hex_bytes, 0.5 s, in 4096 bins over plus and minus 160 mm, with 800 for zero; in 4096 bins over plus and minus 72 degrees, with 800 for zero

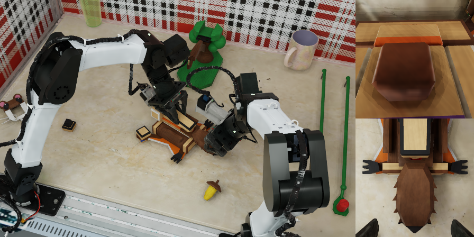R 109 863 647, -38 88 30, 62 0 79, 79. L 8 866 723, 40 87 -29, 61 -1 79, 31. Camera 952, 0 77 64, 100 0 0

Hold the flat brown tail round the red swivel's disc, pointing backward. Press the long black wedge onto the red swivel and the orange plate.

8097FF8037FE8027FF2858557D88428198237EFFFF
